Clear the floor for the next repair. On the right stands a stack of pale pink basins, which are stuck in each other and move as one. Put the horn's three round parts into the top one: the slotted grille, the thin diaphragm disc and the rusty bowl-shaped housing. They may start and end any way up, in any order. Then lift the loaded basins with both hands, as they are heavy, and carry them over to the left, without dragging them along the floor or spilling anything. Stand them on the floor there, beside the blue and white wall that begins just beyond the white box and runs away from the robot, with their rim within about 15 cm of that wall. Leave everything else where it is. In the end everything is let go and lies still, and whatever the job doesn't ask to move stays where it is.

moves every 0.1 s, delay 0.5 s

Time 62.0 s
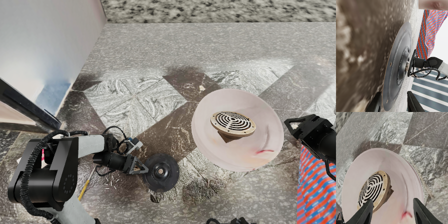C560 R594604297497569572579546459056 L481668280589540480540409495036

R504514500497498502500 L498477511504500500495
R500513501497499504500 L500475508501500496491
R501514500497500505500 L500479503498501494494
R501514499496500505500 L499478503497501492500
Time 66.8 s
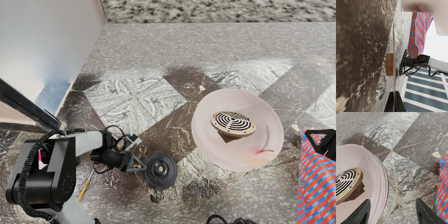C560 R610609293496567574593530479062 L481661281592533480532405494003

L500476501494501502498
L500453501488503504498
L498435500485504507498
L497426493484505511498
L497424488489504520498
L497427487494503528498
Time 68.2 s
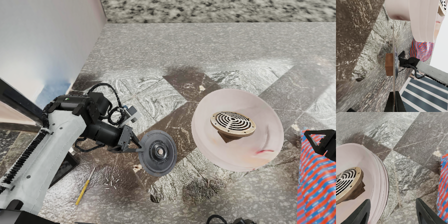C560 R610609293495567574593530479062 L484620288578561487560421486003

L542437583518448481498
L549448586515450478498
L554452578515452474498
L557447570517453469498
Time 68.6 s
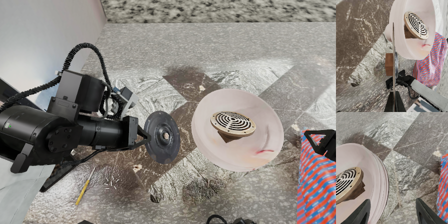C560 R610609293495567574593530479062 L492595289567571523574433490003

L560439557519453462498
L562432549519454457498
L562434536518456454498
L562438526516457452498
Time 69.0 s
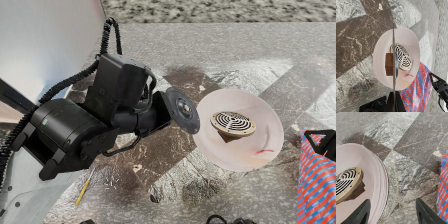C560 R610609293495567574593530479062 L510588303558567546569429515003

L555463514511462462498
L548484506506467472498
L532500512502476485498
L519510520500484494498
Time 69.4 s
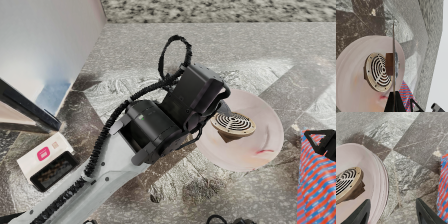C560 R610609293495567574593530479062 L534590312552558562549420534003

L505498525504487493498
L498484528510487489498
L495475524513488487498
L495475520514489487498
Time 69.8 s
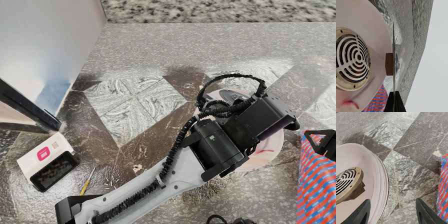C560 R610609293495567574593530479062 L558595308548552570525415545003

L492490516510491494498
L491499513506492500498
L490503513505492502498
L490507512504492503498
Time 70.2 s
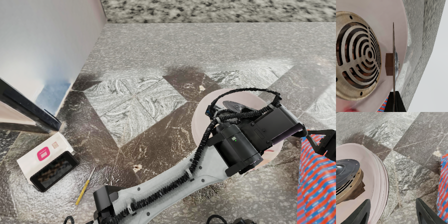C560 R610609293495567574593530479062 L564607309544559568528419552003

L489510512503492504498
L488513512503492505498
L488504513505491503498
L488495515506491502498
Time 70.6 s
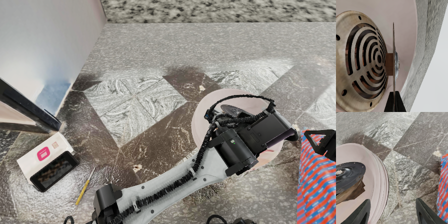C560 R610609293495567574593530479062 L564613309543560567529420553003

L488493515506491502522
L488491515506491503522
L492495518507492501516
L497495523508492498500
L497495523509492497500
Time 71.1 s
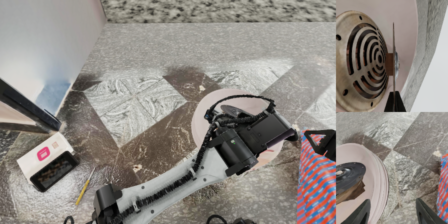C560 R610609293495567574593530479062 L564613309542561567529420553003

L497494522509492497500
L497492521509493497500
L497491520509493497500
L497491520509493497500
